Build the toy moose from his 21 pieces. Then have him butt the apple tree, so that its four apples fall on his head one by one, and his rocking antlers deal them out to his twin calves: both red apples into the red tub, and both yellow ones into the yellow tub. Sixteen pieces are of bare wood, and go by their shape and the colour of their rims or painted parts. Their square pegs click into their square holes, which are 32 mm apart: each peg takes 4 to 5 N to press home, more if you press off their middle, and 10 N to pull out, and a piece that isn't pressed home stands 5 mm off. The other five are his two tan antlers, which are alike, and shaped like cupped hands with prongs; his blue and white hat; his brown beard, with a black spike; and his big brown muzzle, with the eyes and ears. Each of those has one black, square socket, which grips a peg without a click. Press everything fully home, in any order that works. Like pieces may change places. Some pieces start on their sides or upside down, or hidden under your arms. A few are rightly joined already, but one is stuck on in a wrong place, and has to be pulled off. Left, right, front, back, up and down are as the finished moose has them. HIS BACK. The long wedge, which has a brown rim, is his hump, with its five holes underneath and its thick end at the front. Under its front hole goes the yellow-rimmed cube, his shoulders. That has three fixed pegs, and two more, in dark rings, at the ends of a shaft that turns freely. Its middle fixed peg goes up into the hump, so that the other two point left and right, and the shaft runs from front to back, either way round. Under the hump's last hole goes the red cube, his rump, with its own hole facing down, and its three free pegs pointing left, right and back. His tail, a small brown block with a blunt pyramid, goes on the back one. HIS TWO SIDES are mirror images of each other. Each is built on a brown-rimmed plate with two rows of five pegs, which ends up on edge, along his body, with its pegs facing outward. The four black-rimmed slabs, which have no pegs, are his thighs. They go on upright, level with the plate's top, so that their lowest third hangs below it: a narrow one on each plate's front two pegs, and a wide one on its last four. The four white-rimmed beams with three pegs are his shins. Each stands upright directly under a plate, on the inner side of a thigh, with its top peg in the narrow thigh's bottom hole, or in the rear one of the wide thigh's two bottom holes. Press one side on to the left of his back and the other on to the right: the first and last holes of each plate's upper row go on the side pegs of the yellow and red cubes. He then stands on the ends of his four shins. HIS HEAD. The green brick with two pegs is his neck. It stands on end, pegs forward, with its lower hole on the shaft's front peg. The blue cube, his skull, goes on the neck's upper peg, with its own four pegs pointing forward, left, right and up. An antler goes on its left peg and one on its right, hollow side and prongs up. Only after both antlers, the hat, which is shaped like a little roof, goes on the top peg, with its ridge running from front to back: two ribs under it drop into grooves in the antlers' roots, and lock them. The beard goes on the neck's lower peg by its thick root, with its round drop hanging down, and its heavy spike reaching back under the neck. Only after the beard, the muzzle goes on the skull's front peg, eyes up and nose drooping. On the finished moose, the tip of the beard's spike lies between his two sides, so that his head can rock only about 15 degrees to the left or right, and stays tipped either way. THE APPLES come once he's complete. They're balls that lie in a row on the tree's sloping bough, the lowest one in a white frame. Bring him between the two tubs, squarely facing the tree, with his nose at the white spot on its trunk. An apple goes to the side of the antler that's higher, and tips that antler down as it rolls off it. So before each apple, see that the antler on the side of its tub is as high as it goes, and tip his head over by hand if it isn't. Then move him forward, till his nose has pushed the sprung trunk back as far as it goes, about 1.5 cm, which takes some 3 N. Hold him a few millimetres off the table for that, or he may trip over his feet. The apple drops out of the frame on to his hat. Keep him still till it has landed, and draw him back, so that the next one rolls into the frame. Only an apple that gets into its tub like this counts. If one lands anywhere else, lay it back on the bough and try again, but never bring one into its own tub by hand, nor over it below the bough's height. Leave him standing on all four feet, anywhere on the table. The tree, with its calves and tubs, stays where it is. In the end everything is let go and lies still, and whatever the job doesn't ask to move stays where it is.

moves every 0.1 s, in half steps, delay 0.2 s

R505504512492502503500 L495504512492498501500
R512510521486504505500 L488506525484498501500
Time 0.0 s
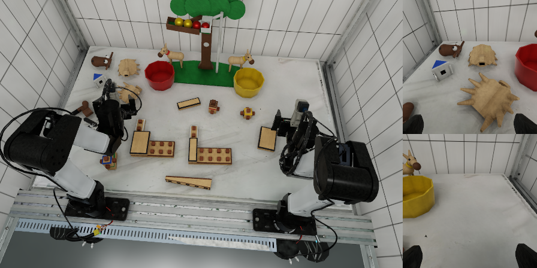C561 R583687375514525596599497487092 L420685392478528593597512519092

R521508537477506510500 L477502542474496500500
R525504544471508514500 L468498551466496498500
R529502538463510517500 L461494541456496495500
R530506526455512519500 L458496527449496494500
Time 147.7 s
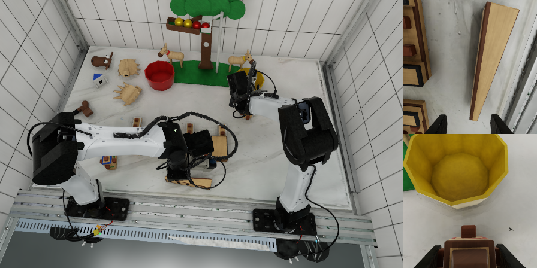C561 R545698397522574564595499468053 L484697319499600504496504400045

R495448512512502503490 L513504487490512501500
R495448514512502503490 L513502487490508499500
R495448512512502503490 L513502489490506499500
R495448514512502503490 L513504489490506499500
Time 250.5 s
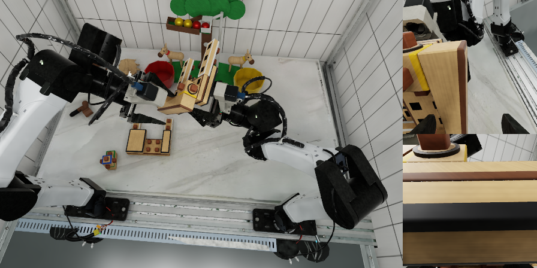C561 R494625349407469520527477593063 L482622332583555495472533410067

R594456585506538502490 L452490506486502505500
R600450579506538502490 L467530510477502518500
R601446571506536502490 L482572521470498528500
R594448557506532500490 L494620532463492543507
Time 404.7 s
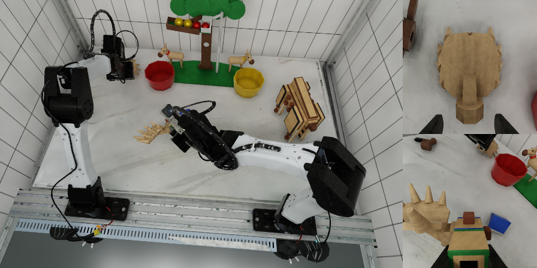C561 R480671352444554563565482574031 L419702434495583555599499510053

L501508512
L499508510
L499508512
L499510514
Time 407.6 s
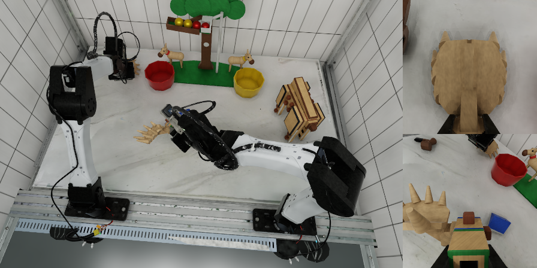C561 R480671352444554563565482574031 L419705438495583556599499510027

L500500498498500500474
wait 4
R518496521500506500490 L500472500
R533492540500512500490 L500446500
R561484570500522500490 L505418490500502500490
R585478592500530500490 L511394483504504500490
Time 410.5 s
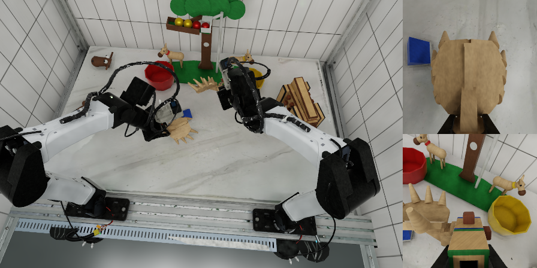C561 R523662385480554582592481534031 L477689352549586513531497405027

R502496502 L559538506513516479490
L546528503511512479490
L534526500507510483490
L528530496505508486490
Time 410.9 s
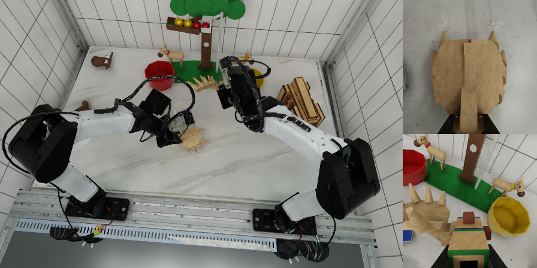C561 R522661385480554582592481534031 L483701354551585512524499403027

L525516492503508486490
L523504490503508486490
L523492490503508488490
L521492488501508488490
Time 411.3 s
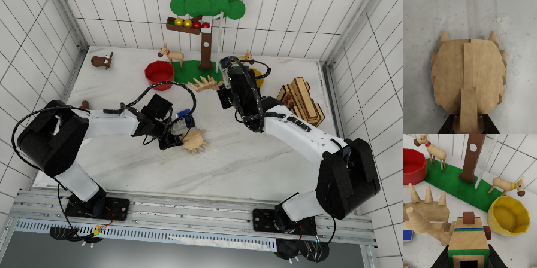C561 R522662385480554582592481534031 L484705355553584513524500403027

R502498502 L519496485499508490490
L517496485499508490490
L517496485497508490490
L517496483497508490490
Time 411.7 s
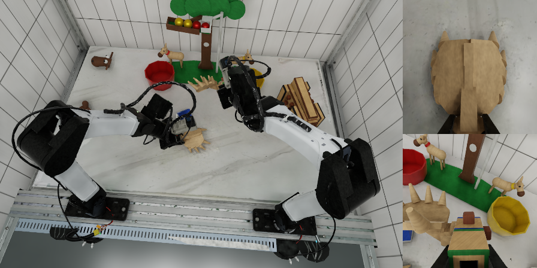C561 R523661386481554582592481534031 L485705355553583514523501403027

L517498483497508490490
L517496483497508490490
L517498483497506490490
L515498483497506490490
L515498483497506492490
L515496483497506492490
L515496485497506492490
L515496485497506492490
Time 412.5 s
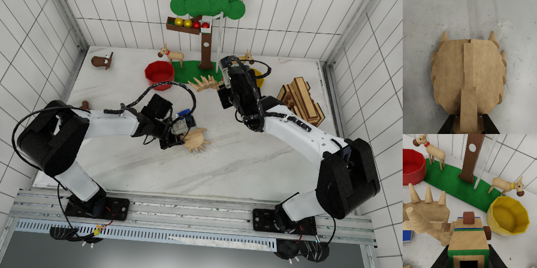C561 R523661386481554582592481534031 L485705355554583513522501403027

L515496485497506492490
L515496485497506492490
L515496485497506492490
L515496485497506492490
L511498489497504492490
L506498494
L504498498
hold
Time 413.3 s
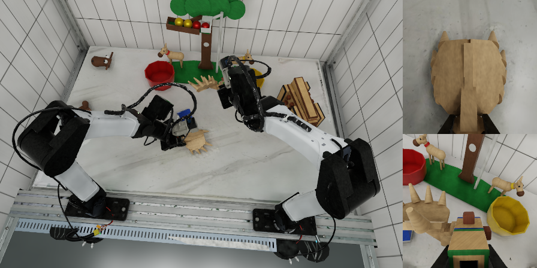C561 R523661386481554582592481534031 L486705353556582511520500402027

hold
hold
hold
hold
hold
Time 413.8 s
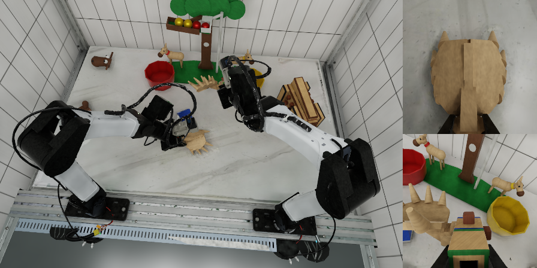C561 R523661386481554582592481534031 L487704353557581511520499402027

hold
hold
L500506500
L498510500
L498512500
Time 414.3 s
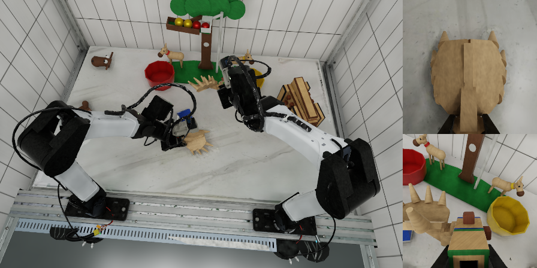C561 R523661386481554582592481534031 L487704353558581511520499402027

L498510500
L500504500
hold
hold
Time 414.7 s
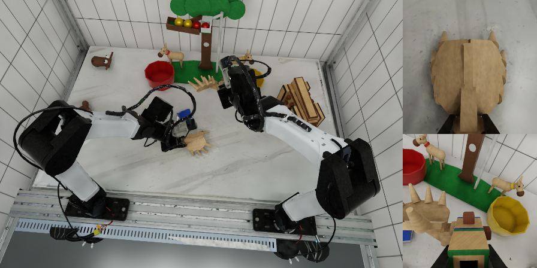C561 R523661386481554582592481534031 L487706353558581511520499402027

R521494511500506500490 L500502500500502500523
R543488519500512500490 L500502500500500500523
R578478528500520500490 L500502500500500500520
R601474533498526500490
R604472526498526500490
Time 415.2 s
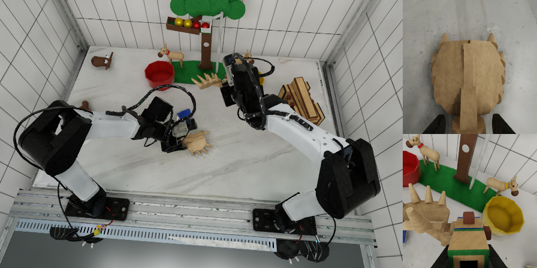C561 R529659389486554583594481528031 L487705353558581511520499402048

R598472521498524500490
R571480509498518500490 L486484497
R552488502496512500490 L471466494
R526496496496506500490 L459448491498500504500
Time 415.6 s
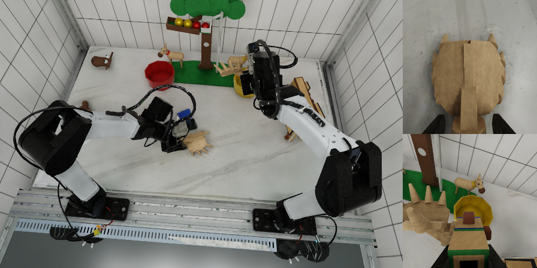C561 R547654394500553585597481512031 L487706353558581511520499402048

R510500495 L455432491498500504500
R498500494 L480444497491500519500
R496500496 L503456510482500531500
R496498496 L525468518480498552493
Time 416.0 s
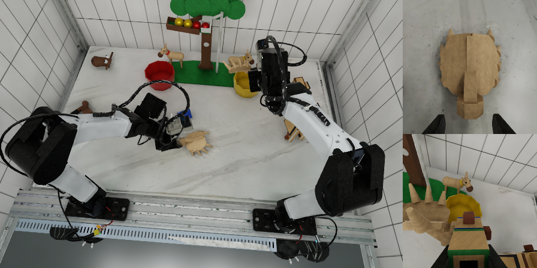C561 R550654394502554584598481510031 L481699352556582510521497402048

R496498496 L527488512475496570493
R496498496 L514498493474496586493
R496498496 L495498484477494594500
R496498496 L474492474485496593500
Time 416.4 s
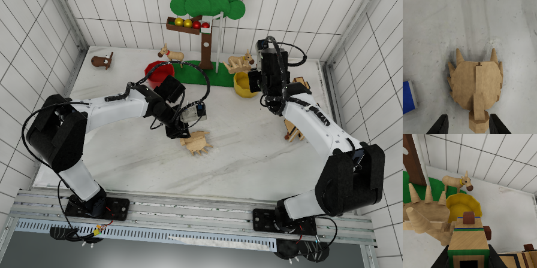C561 R550654394502554584598481510031 L493693358537593502519494402041

R496498496 L460486469490496589500
R498498498 L448486468494498577500
L446482474497498564500
L447484484497498546500
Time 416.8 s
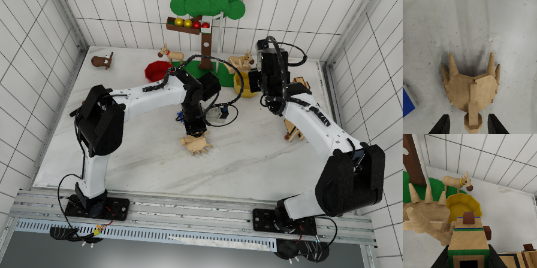C561 R550654394502554584598481510031 L498693356503600497519496402039

L451486490500498532500
L459488493500498522500
L470490496501498518500
L474490498501498514500
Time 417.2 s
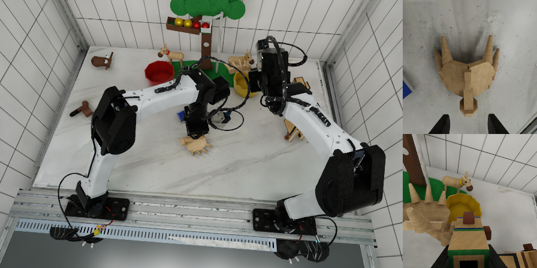C561 R550654394502554584598481510031 L494692354490599495520497402039

L478490500503500514500
L480490499503500512500
L480490499503500512500
L480490499501500512500
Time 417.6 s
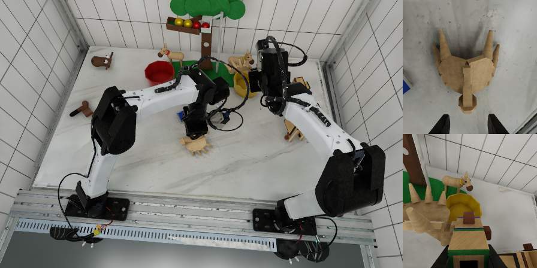C561 R550654394502554584598481510031 L493692354488599495520497402039

L480490499501500512500
L480490499501500512500
L480490499503500512500
L482490501503500512500
L484492501503500510500
L488492501503500508500
L488494499501500508500
